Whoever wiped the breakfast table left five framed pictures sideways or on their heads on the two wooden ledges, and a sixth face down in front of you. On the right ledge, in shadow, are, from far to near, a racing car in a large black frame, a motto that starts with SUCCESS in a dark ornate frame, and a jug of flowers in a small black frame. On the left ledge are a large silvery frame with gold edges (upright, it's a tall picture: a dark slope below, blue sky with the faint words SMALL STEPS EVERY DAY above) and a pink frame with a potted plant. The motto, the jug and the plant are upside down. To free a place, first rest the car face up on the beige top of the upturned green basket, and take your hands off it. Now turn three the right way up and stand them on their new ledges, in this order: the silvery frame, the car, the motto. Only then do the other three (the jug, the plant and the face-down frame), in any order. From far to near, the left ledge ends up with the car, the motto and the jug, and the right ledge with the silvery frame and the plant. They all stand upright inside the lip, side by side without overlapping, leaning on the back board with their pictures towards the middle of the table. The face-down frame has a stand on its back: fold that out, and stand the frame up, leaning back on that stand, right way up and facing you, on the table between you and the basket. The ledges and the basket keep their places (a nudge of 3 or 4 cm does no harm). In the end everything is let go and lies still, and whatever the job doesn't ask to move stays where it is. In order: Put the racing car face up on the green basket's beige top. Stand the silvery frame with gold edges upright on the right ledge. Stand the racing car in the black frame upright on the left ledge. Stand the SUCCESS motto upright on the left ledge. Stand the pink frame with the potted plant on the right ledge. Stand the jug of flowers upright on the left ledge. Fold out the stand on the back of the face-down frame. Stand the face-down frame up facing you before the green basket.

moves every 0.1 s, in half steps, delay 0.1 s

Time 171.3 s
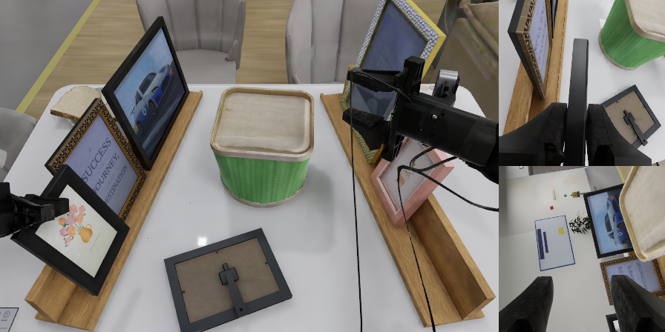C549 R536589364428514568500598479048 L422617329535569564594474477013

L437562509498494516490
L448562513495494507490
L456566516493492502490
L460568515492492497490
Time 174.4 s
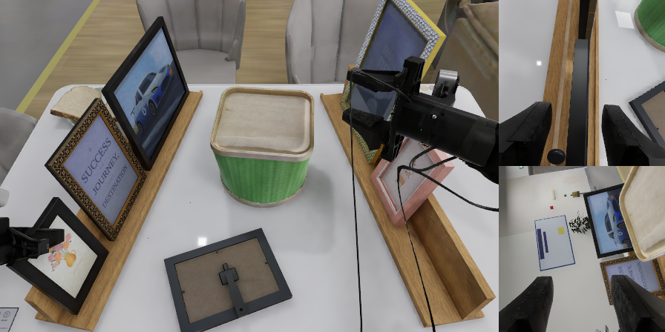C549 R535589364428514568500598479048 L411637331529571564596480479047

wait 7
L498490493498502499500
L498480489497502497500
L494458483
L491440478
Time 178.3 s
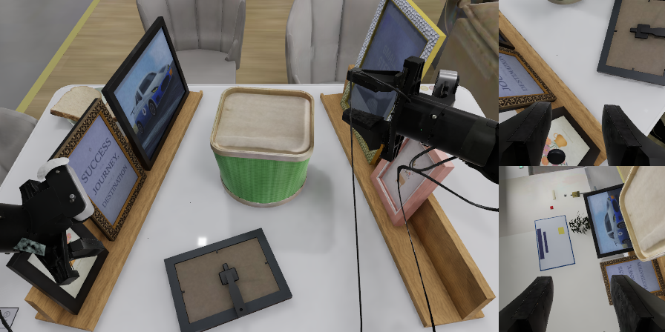C549 R535589364428514568500598479048 L435624325529584546551527418040

L490506511504500508500
L490506511504498508500
L490506511504498508500
L490506509
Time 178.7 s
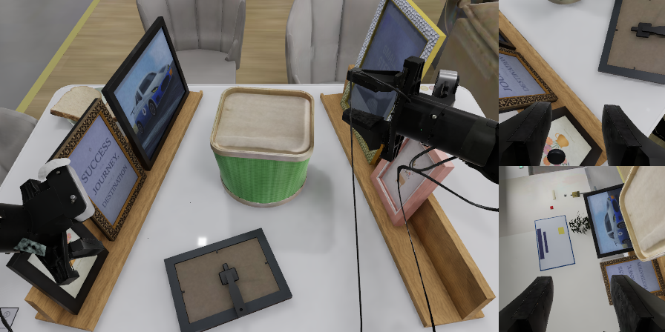C549 R535589364428514568500598479048 L435624325528584546550528418040

L493504506
L497502503
hold
L519510501499514508500
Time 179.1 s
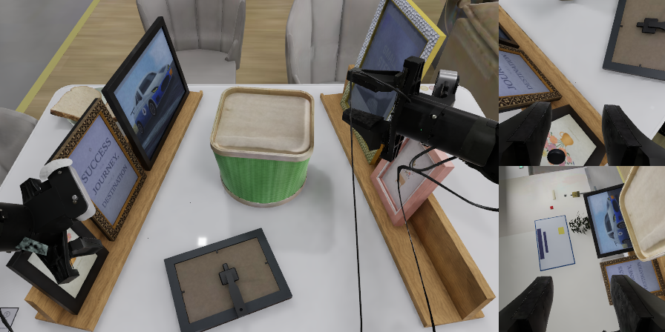C549 R535589364428514568500598479048 L434625326526584547550530419040

L539520499500526517500
L554526499499538525500
L556528497500542528500
L555528497502542530500
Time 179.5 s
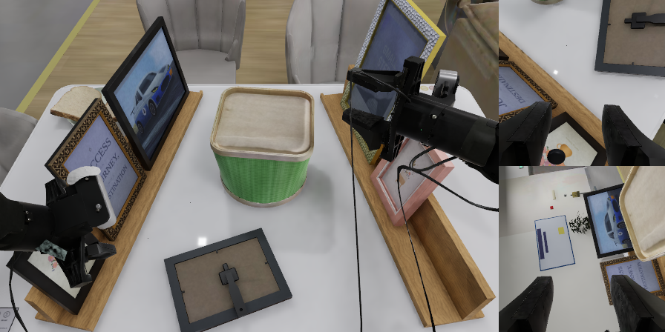C549 R535589364428514568500598479048 L442629326525588541532533411040

L554526499503542531500
L554526499503542531500
L552526498503542531500
L552522498503540531500
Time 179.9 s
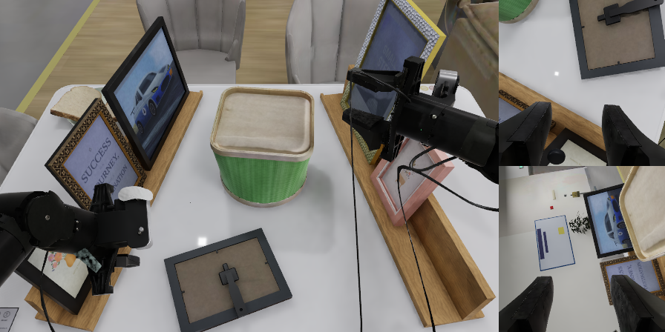C549 R535589364428514568500598479048 L451633325521591536507535407040

L551518500505540532500
L549514499505540532500
L549514501507540532500
L547514500507540532500
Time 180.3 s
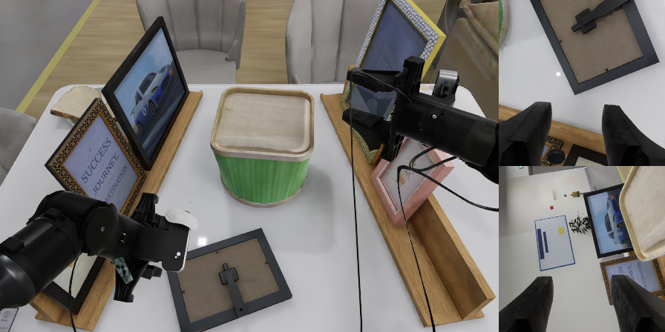C549 R535589364428514568500598479048 L461638324515594531480534408040

L546514498507540532500
L544512497507540532500
L542510496507540534500
L538510495507542534500
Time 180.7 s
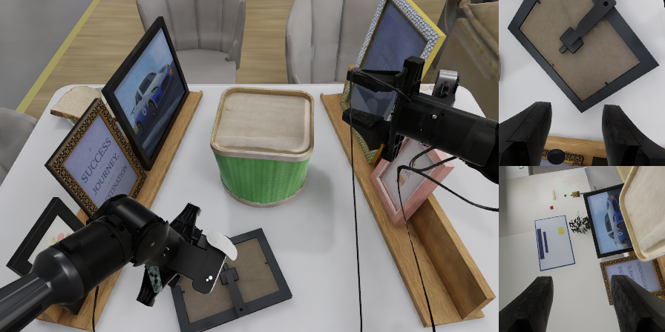C549 R535589364428514568500598479048 L471643323508595530455530416040

L532512495508542537500
L528512493508542537500
L527510495507542539500
L525510496510542538500
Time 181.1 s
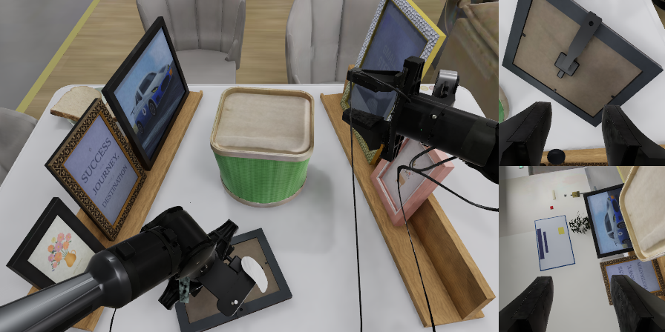C549 R535589364428514568500598479048 L481647321501595530433523429040

L520510497510542538500
L516510497510538536500
L515508501510536536500
L510510502509532533500
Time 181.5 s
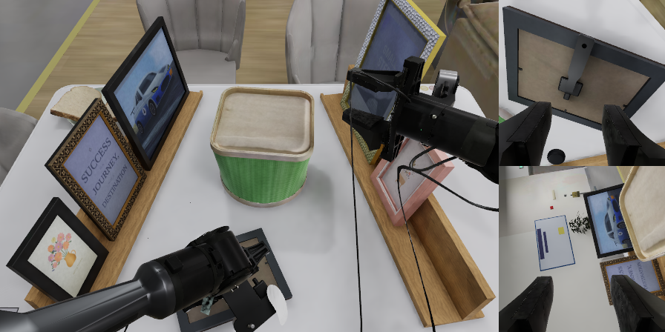C549 R535589364428514568500598479048 L488653319494594532417513446040

L506514502510530531500
L493502506508520524500
L488500508509516521500
L488498510508514518500
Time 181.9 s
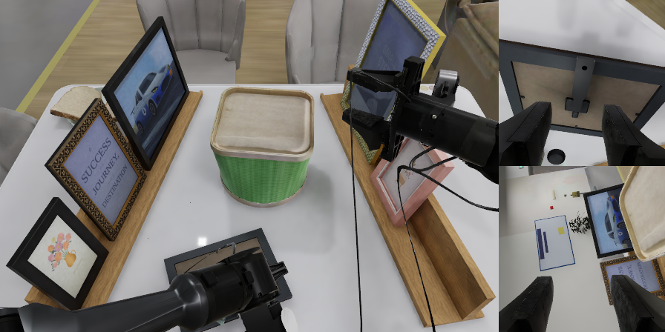C549 R535589364428514568500598479048 L493659318488593534409503459040

L490498511509514516500
L485498512510512514500
L483494513508508512500
L481494512508506512500
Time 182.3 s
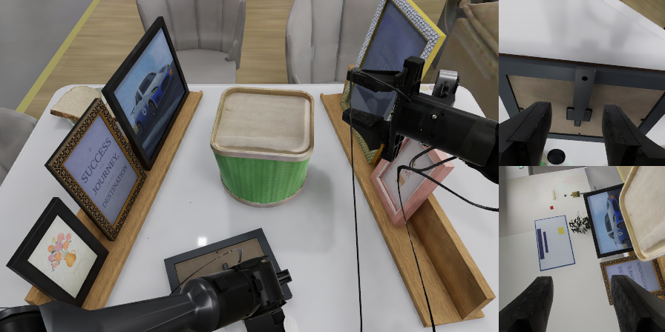C549 R535589364428514568500598479048 L494663317487593534407501463040

L479494511508504512500
L477496511509504510500
L479492511509504510500
L479486511507502509500
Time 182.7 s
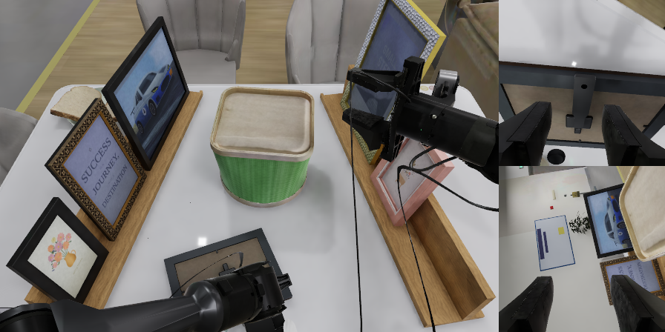C549 R535589364428514568500598479048 L494665317486593534407500463040

L479480511507502509500
L479476511507502509500
L479476511507502509500
L479476511509502510500
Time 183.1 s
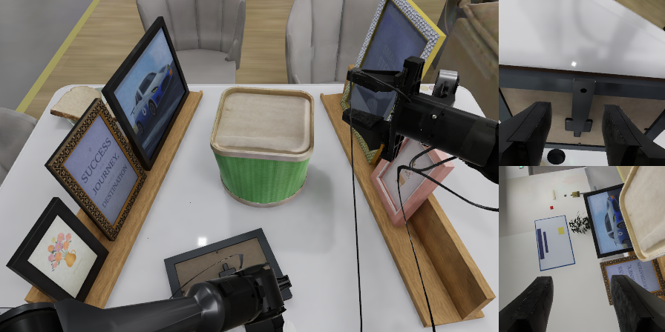C549 R535589364428514568500598479048 L493666317486593535407499463040

L483478511508502507500
L485482507506502507500
L489488502
L492496499
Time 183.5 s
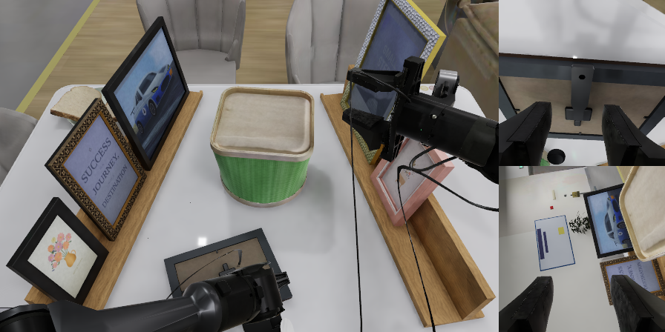C549 R535589364428514568500598479048 L492664319484591538406499465040

L496498499
hold
hold
hold
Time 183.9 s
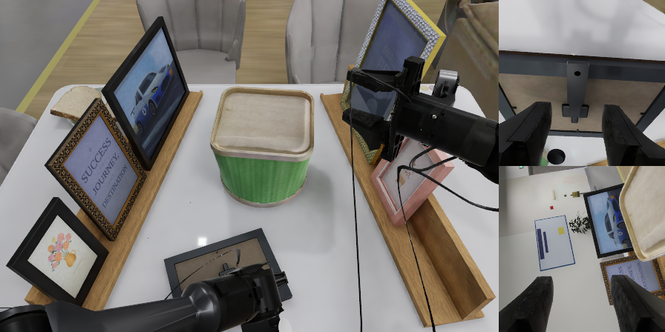C549 R535589364428514568500598479048 L491663319483591538406498465040

L503506499
L503512499
L503514499
L505518498
L509524499
L509524499499500497500
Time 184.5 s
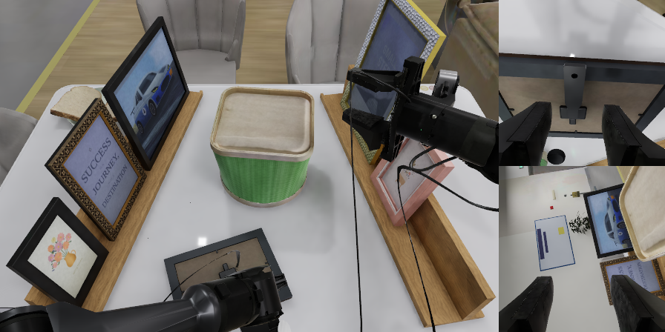C549 R535589364428514568500598479048 L491665318482591538407497464040

L508522501
L508520501
L508520503
L508518503
